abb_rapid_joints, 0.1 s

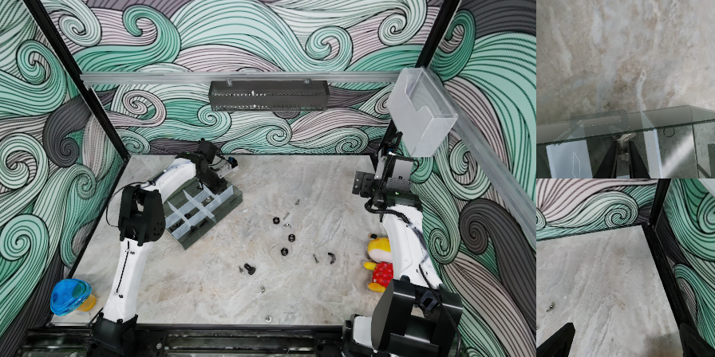R joints -14 78 66 -27 -3 -2, 400 -400 245, 76 -15 -64, -20 -98 0, 92. L joints -16 146 127 -51 12 30, 536 106 39, 25 -32 -91, -76 -65 2, 10. Camera -109 -85 866, 64 1 -76, 1 -100 -1
T_ROB_R: MoveAbsJ [-14.3,78.3,65.8,-26.7,-2.5,-1.8], vmax, fine, tool0;
T_ROB_R: g_MoveTo 91.6;
T_ROB_L: MoveAbsJ [-16.2,145.7,126.8,-51.4,12.5,29.8], vmax, fine, tool0;
T_ROB_L: g_MoveTo 10.0;

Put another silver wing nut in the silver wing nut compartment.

T_ROB_L: MoveAbsJ [-16.2,145.3,126.8,-51.3,12.4,29.6], vmax, fine, tool0;
T_ROB_L: g_MoveTo 0.0;
